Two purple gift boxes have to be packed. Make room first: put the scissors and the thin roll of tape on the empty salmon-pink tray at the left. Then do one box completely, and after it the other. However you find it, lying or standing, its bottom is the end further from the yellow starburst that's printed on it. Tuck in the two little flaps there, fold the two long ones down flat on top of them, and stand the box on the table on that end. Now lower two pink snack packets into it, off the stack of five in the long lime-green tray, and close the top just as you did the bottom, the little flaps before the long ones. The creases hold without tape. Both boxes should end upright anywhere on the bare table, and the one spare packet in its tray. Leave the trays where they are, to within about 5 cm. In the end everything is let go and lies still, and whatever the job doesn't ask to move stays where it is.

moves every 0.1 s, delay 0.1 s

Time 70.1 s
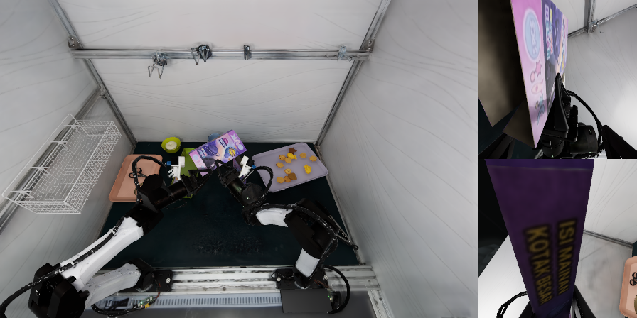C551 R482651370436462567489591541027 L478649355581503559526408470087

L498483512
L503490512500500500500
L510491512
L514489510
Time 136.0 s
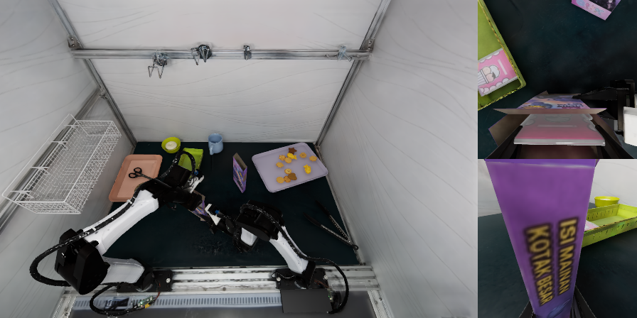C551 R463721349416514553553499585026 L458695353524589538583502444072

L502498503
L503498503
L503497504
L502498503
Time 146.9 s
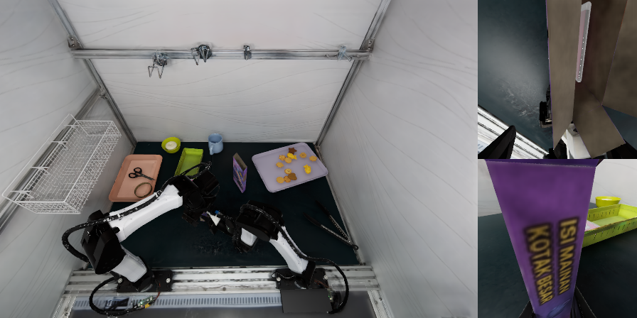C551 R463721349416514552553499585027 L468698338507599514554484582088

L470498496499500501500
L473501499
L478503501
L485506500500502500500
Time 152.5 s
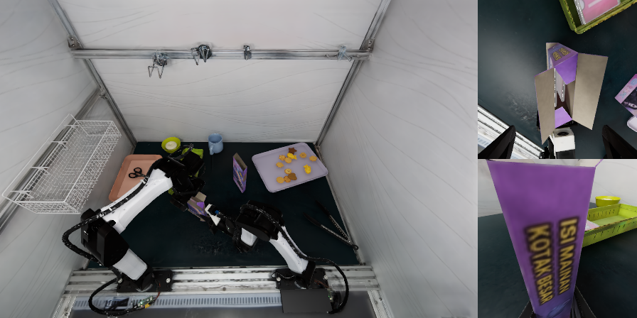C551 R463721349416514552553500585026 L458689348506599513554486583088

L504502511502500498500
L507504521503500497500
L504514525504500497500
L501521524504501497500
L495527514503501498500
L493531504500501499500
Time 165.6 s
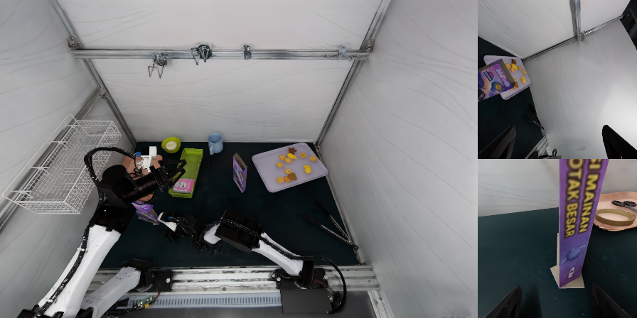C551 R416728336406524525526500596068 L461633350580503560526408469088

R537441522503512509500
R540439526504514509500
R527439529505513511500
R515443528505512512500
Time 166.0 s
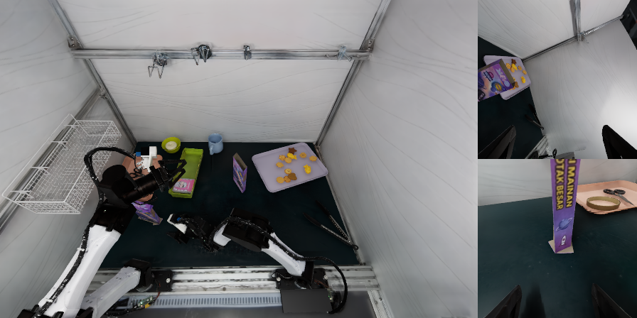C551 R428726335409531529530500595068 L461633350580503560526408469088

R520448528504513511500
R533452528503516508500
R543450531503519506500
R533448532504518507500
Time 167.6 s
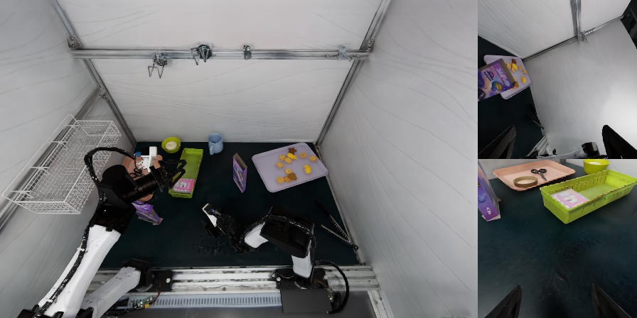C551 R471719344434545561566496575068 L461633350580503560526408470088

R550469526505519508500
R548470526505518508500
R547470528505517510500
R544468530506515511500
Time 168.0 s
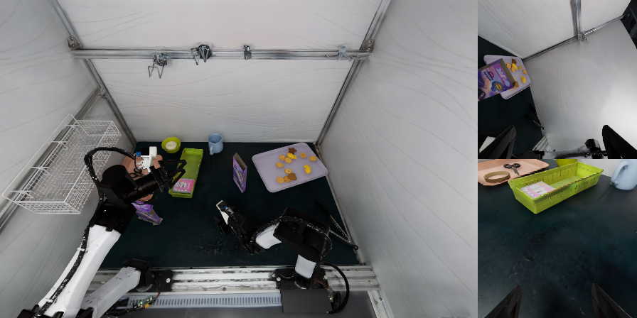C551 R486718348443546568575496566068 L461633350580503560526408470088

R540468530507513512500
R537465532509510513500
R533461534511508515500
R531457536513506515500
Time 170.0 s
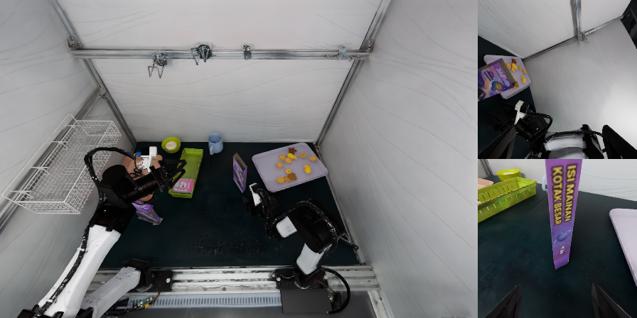C551 R518716370454538580587501549068 L461633350580503560526408470088

R506471513511504504500
R505471513511504504500
R505472511510503504500
R502475509509502504500
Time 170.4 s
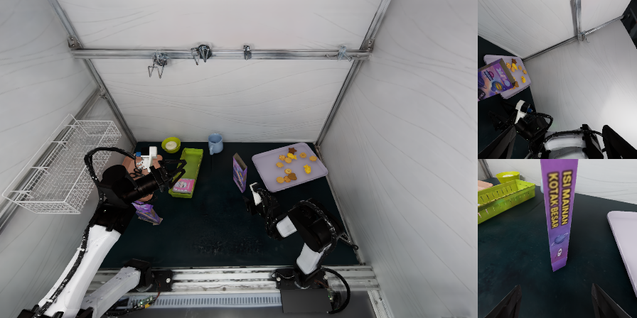C551 R519714371455536582587500548068 L461633350580503560526408470088

R501480507507502503500
R500488504504501502500
R500495502
R500498501
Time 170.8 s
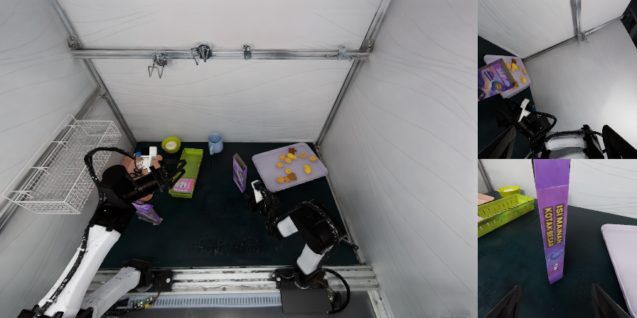C551 R519709373455529584588499547068 L461633350580503560526408470088

hold
hold
R500502500
R500502500
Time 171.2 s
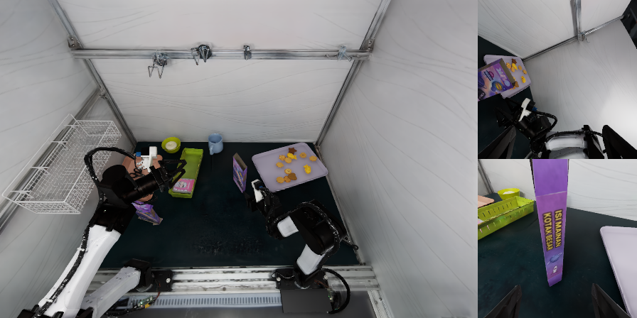C551 R519708373455528585588499547068 L461633350580503560526408470088

R500503500
R500503499
R500503499
R500503499
R501503499
R500503499
R500502499
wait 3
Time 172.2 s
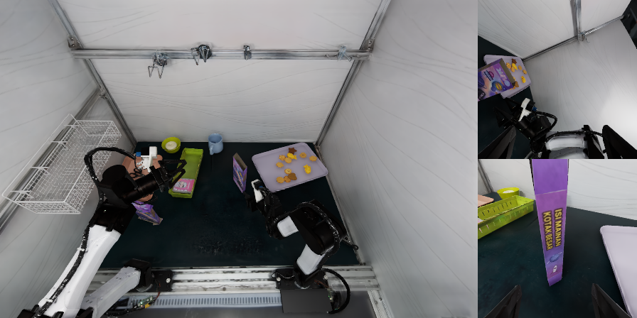C551 R519708373455528585588499547068 L461633350580503560526408470088

hold
R496494507506500503500
R491486514511499506500
R486491523514499507500
R483493528515499508500
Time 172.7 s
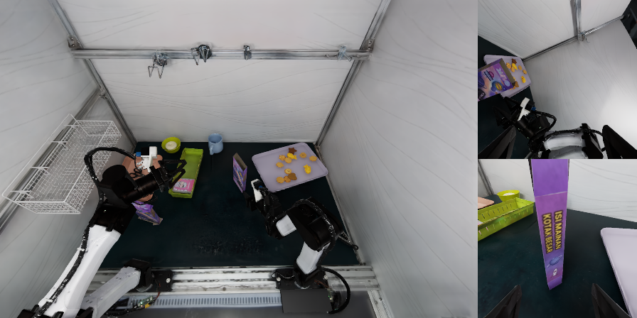C551 R518709375455525586588499547068 L461633350580503560526408470088

R487493521513499507500
R490494516510499505500
R492494513508499504500
R491500513506499503500
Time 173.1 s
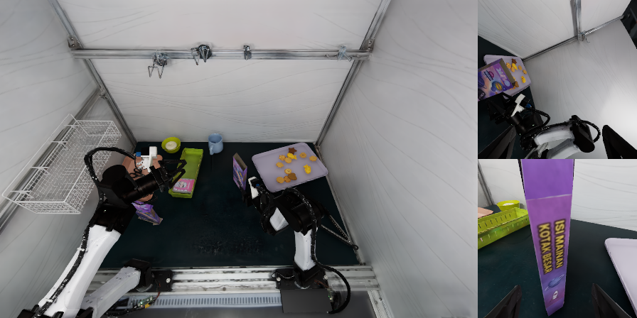C551 R514710382454516587588499547068 L461633350580503560526408470088

R493507511503498501500
R495507506
R496506505501499500491
R496505506501499500491
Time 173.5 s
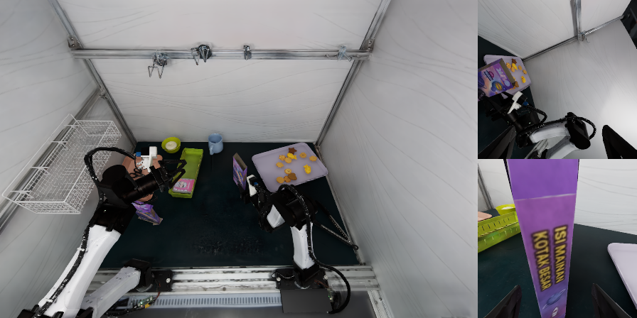C551 R512711385454513588588499547066 L461633350580503560526408470088

R496507507501499500494
R496509506
R496510505499499499500
R498508503
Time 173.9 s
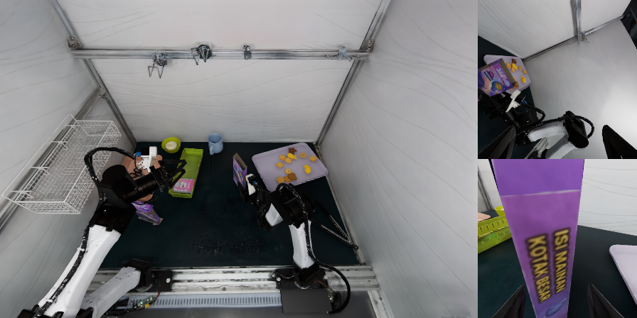C551 R511712388454513588588499547059 L461633350580503560526408470088

R498505502
R499507500
R500508500
R499508499
R499508499
R500508500
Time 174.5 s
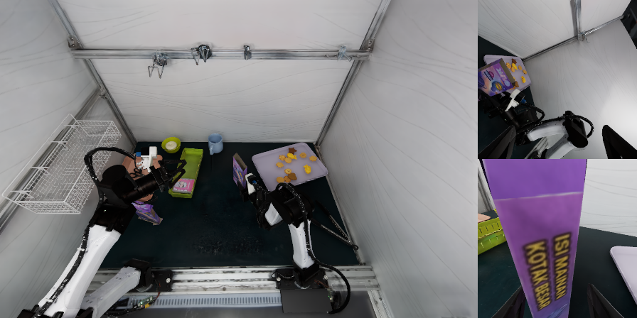C551 R511711388454512588588499547059 L461633350580503560526408470088

R500506500
R500503500
hold
hold
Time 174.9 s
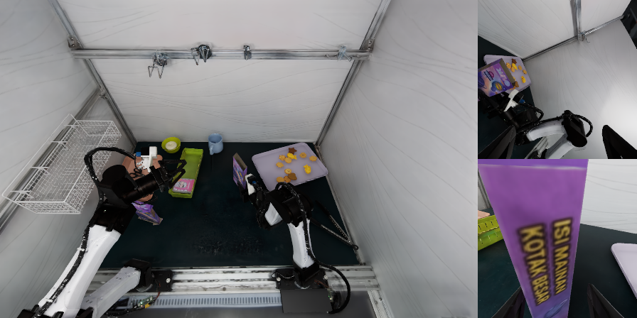C551 R511713388453513587588499547059 L461633350580503560526408470088

hold
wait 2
R500500500500500500495
R500500500500500500495
R500500500500500500490
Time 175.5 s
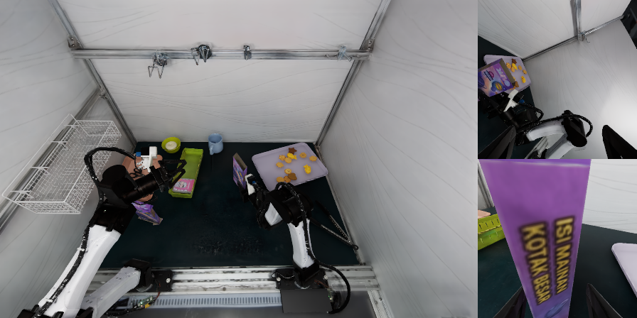C551 R511713388453514587588499548056 L461633350580503560526408470088

R500500500500500500490
R500500500500500500490
R500500500500500500490
R500500500500500500490
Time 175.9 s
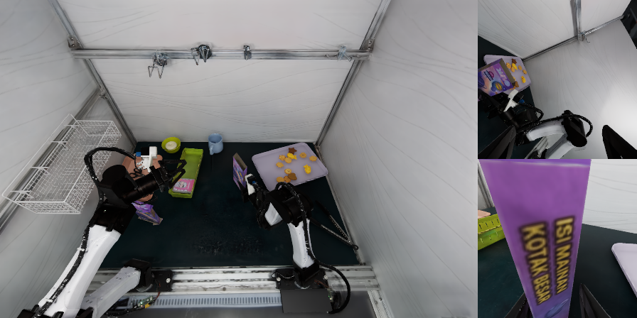C551 R511713388453514587588499548042 L461633350580503560526408470088

R500500500500500500490
R500500500500500500490
R500500500500500500490
R500500500500500500490
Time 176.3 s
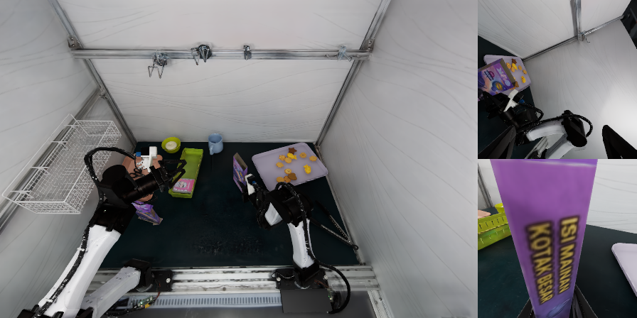C551 R511713388453514587588499548028 L461633350580503560526408470088

R500499500501500500490
R500499500500500500495
R500500500500500500495
R500500500500500500495
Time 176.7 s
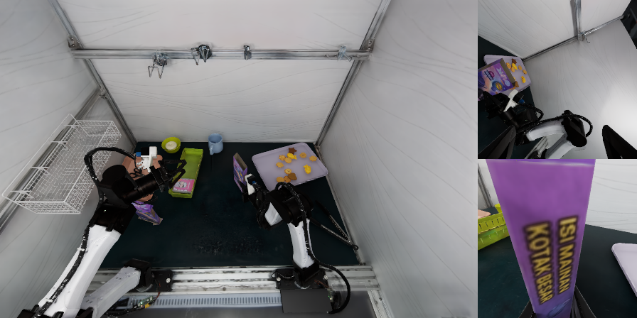C551 R511713388453514587588499548026 L461633350580503560526408470088

R500500500500500500505
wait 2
R500495499499500500500
R499490498498500500500
R494479496497498506500
R489468493496496513500
R484461490495494520500
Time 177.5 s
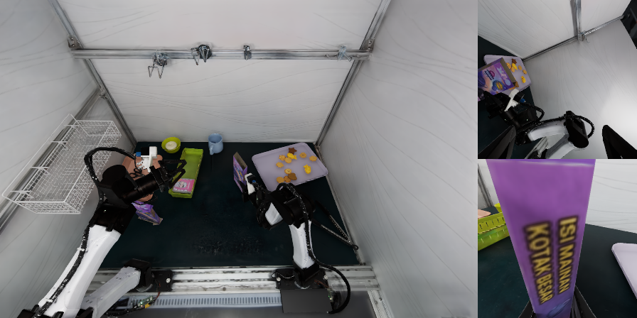C551 R510713388453515587588499548027 L461633350580503560526408470088

R481461487494494524500
R478464485493493526500
R478465484492492527500
R480463485491492528500
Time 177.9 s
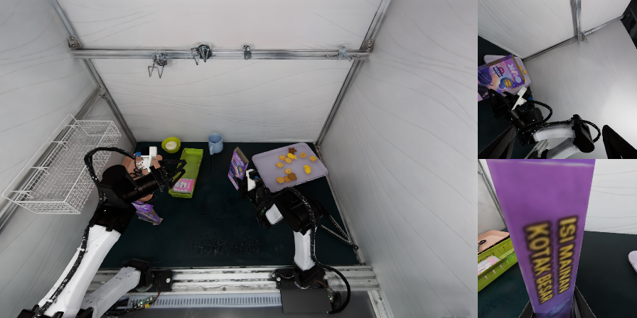C551 R505702386446508584583520552027 L461633350580503560526408470088

R481459486491492529500
R481456485491492529500
R480456486492492529500
R480455486492492529500
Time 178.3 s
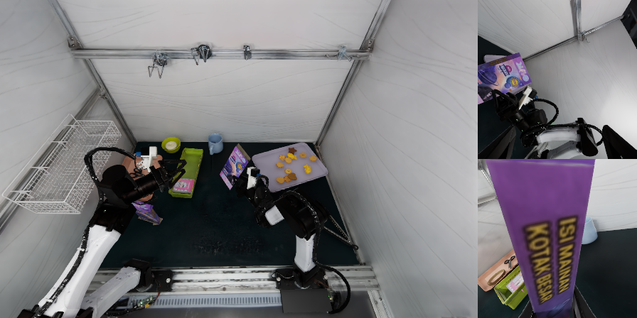C551 R500693383440501580572544554027 L461633350580503560526408470088

R481454487492492529500
R482451487492492529500
R483448487493492529500
R484448487493492529500
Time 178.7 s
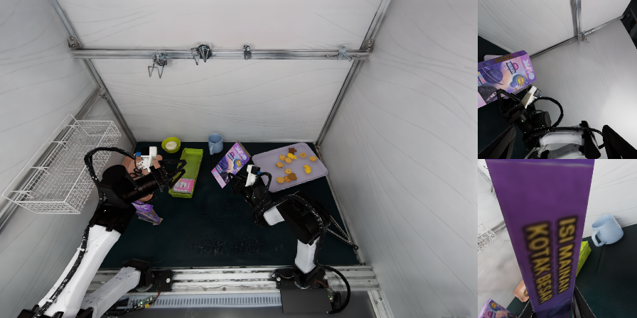C551 R495684380435492576554565553027 L461633350580503560526408470088

R485449487492492529500
R486449487492492529500
R486448486492492529500
R487447487492493529500 L501502502502499499500
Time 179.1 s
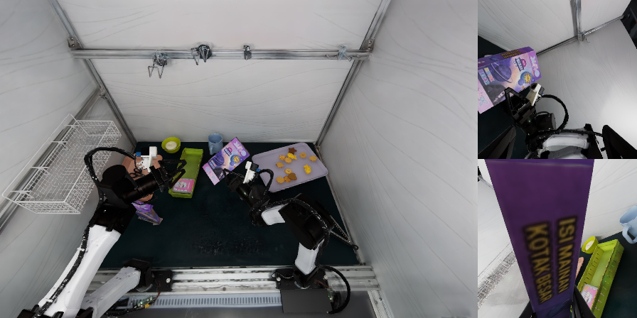C551 R489673376432482571532580551027 L461633350580503560526408470088

R489447487492493529500 L502504505504498499500
R491449488492493528500 L505515508505498499500
R492452488492493527500 L509527511505498499500
R495459489494495522500 L510533510503499499500
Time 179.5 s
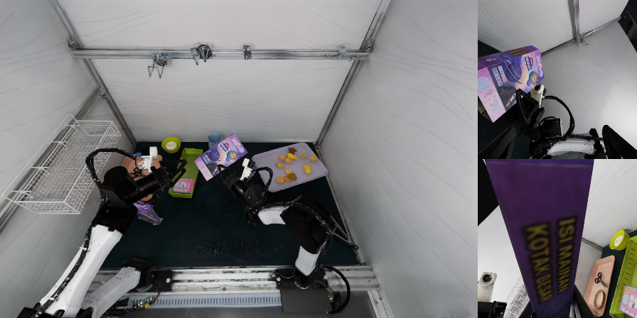C551 R484662373432472568508589545027 L461635351579501561526409468088

R497466490496496517500 L509529509
R500472492498497513500 L507521507503499499500
R501474493500498511500 L506514505503499499500
R502476493501499509500 L504513504501499499500
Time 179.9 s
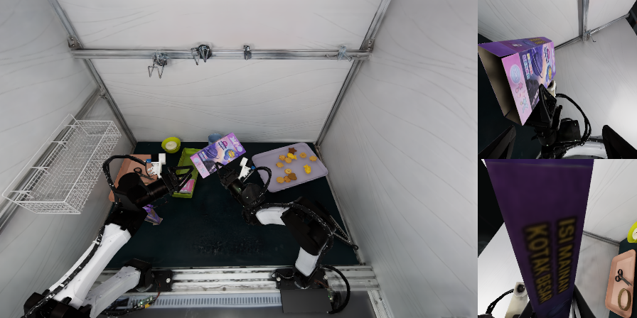C551 R482658372433468567495592539027 L464645353580502561526409468088

R502477493502499507500 L503512502
R503478493502500506500 L503513501499500500500
R503478494503500506500 L503514501
R503478494503500506500 L503514501498501501500
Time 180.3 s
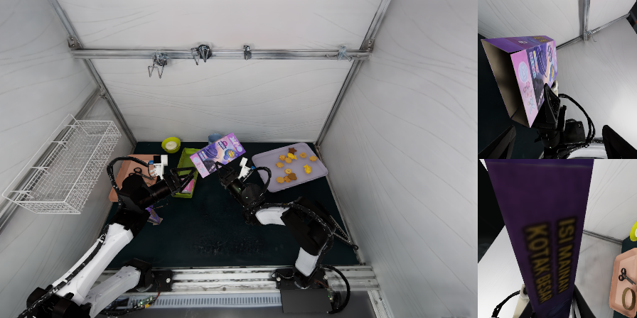C551 R482657372433468567493592538027 L465648354579501561526409467088

R503478493503500506500 L503516500497501501500
R503480494503500505500 L503515500497501501500
R502485496502500504500 L503513499
R501493499 L503511499
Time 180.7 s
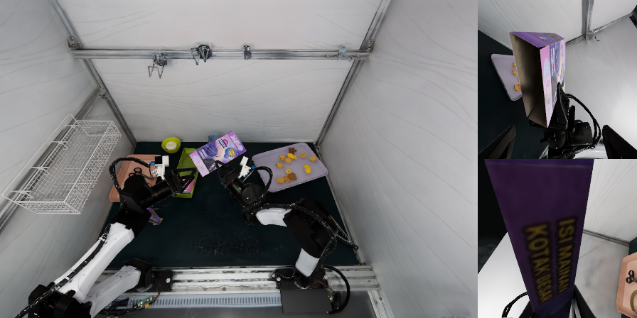C551 R482653370435463566490591540027 L465650354579502561526409469088

L502509499
R499503500 L502508499
R499503500 L502508499
R499503500 L502508499
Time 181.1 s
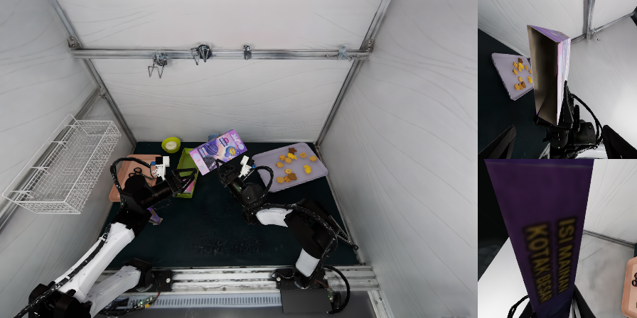C551 R483651370436462566488591541027 L466650354580503560527409469088

R499503500 L501507499
R499503500 L501504500
R499503501
R500503501
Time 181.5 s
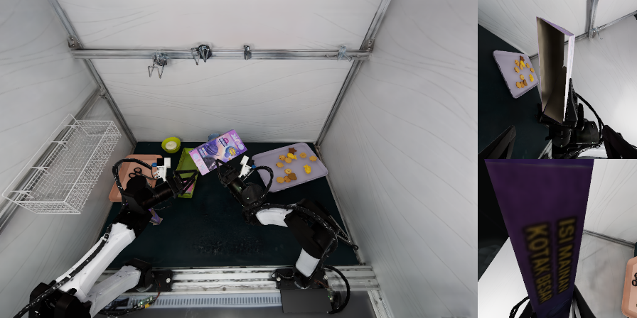C551 R483651370436462566488591541027 L466652354580504560527408471088

R500503501
R500503501
R500503501
R500503501
R500503501 L512495494501498500500
R500503501 L525489488502497501500
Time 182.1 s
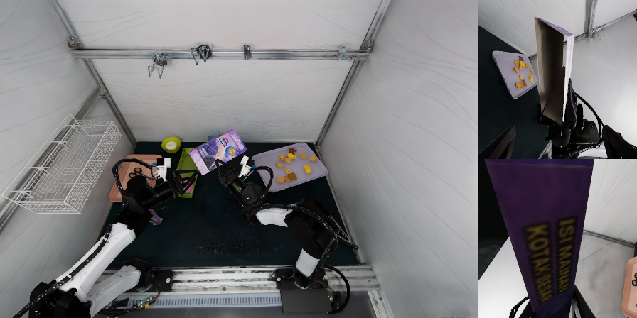C551 R482651370436462566488591540027 L467652354580504560527408470088

R500503501 L522489489502497501500
R500502501 L519488499502498501500
R500502501 L519486509502499500500
R500502501 L511478516501501501500
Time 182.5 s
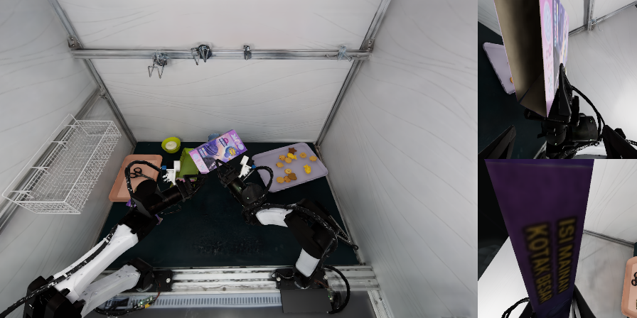C551 R482651370435462566488591540027 L476652350581504558527409469088

L501472517501503501500
L491467518503500499500
L489470515503500499500
L498482512502500500500
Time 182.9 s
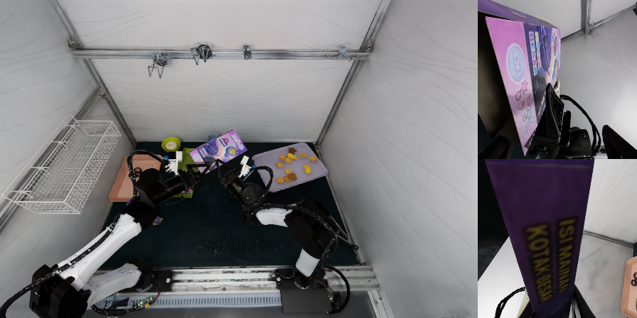C551 R483651370436462567488591540027 L477645356581503559527409468088

L502488513
L510492511
L514492510
L511491506
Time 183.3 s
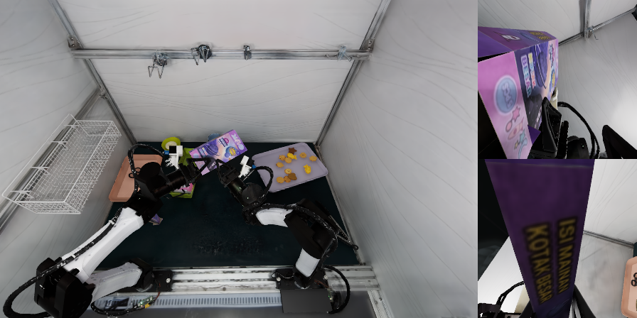C551 R483651371436462567488591540027 L478643361581504559527409469088

R498501498 L507490503
R496501496 L493494490501505500500
R495501495501497499500 L482497480500509500500
R495501495501497499500 L480499475499511500500
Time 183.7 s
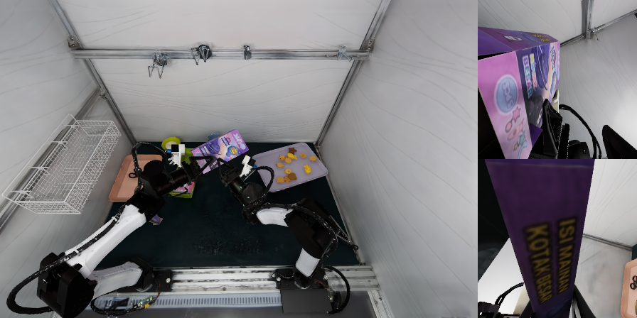C551 R484651371437462568489591540026 L479643362581504559527409469088

R498501498 L472494483499509501500
R502501501 L469490495499507501500
R503501503 L464488504498506501500
R503501503 L476487501499506501500
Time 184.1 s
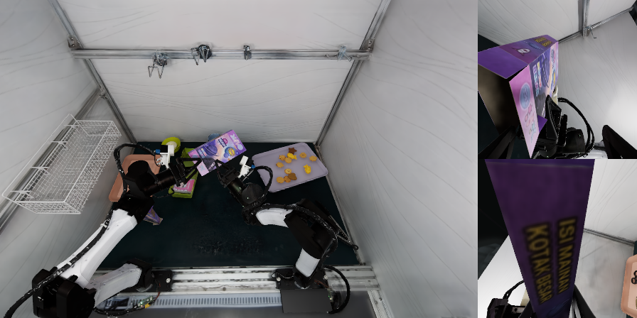C551 R482651370435462566488591540026 L468642360582504556525408469088

R503501503 L483482506500505500500
R502501502 L485481513500503501500
R502500501 L480478523500501501500
L482481519
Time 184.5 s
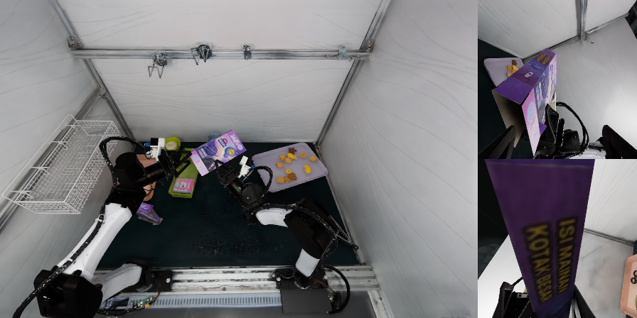C551 R482652370434463566488591540026 L461637365583503556525408469088

L489482518501499500500
L494482520501497500500
L505481523502497500500
L515482524503496500500
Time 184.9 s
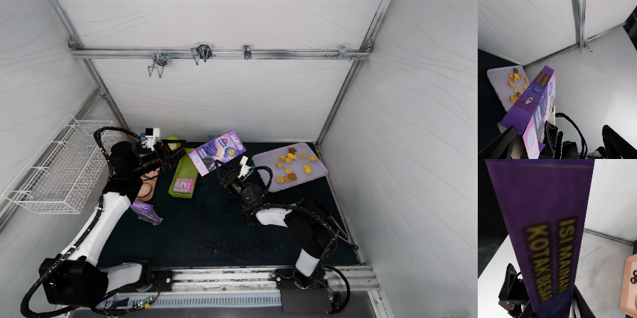C551 R482652370434463566488591540026 L458632372581502558526409468088

L519498508502497500500
L520511492502499500500
L513514488
L509512488501499500500
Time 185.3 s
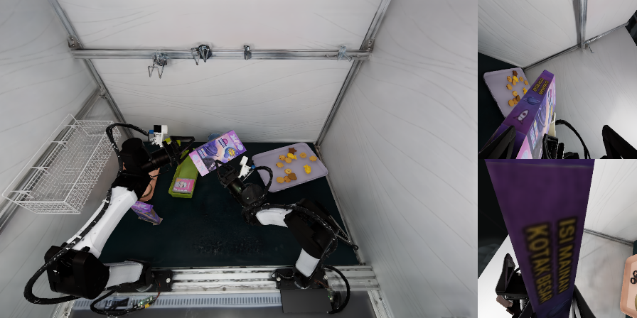C551 R482652370435463566489591540026 L464634375581503559527409468088

R500498500 L509500493
L509494498502499500500
L513491502
L516491505502500500500
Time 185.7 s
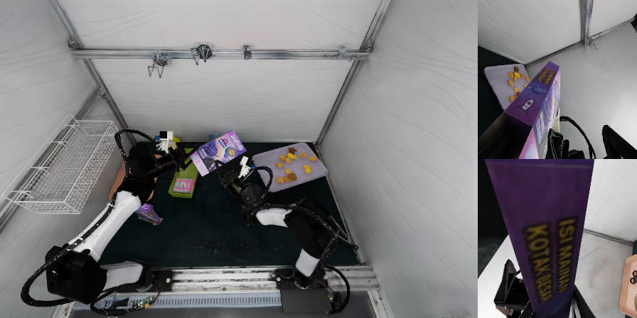C551 R482652370435463566489591540026 L468638373581504558527409469088

L512490506
R498499499 L506490505
R496500498 L492491490503501499500
R496500497 L482492477503503499500
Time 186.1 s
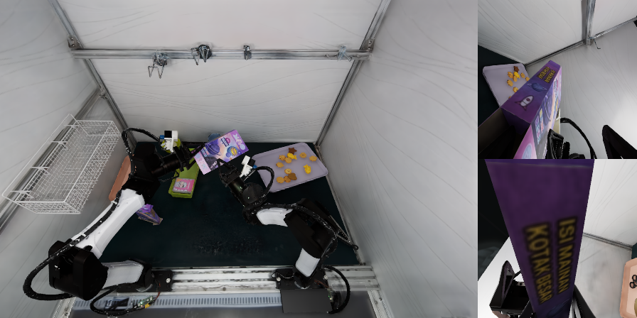C551 R484652371437462568489591540026 L472639374581505559527409470088

R496500497 L479493473503503499500
R497500498 L478498469505502499500
L483504470505501499500
L485512474504501499500
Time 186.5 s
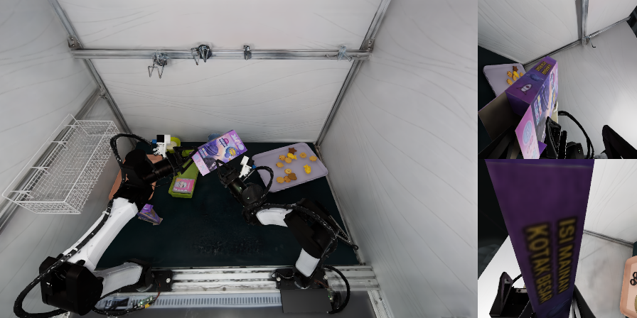C551 R483652370435462566489591540026 L466639367581502559526409467088

L491511483502501500500
L496507490
L500506494
L500507495501501500500
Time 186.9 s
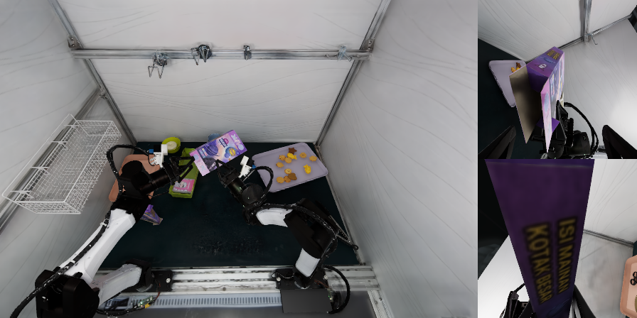C551 R483652370435462566489591540026 L464645362581503559527409468088

L500504495
L500502496
L500501496
L500502496502500500500
